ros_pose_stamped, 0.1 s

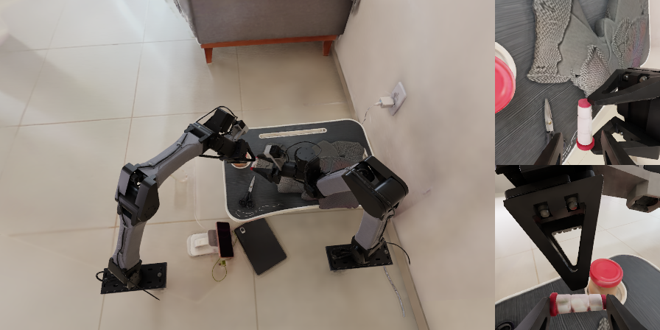R 330 -71 118, 41 89 -19, 91 -42 -1, 52. L 344 -37 129, -7 -67 -74, -31 -69 66, 37. Camera -135 -4 995, 46 -3 -88, -9 -100 -2
right_pose: {position: {x: 0.3296, y: -0.0709, z: 0.1183}, orientation: {x: -0.652, y: -0.413, z: -0.534, w: 0.344}}
right_gripper: {position: 0.0519}
left_pose: {position: {x: 0.3438, y: -0.0370, z: 0.1289}, orientation: {x: 0.918, y: -0.159, z: 0.023, w: 0.362}}
left_gripper: {position: 0.0366}

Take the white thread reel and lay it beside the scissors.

right_pose: {position: {x: 0.3299, y: -0.0712, z: 0.1182}, orientation: {x: -0.652, y: -0.414, z: -0.534, w: 0.344}}
right_gripper: {position: 0.0476}
left_pose: {position: {x: 0.3400, y: -0.0481, z: 0.1183}, orientation: {x: 0.918, y: -0.159, z: 0.020, w: 0.362}}
left_gripper: {position: 0.0355}
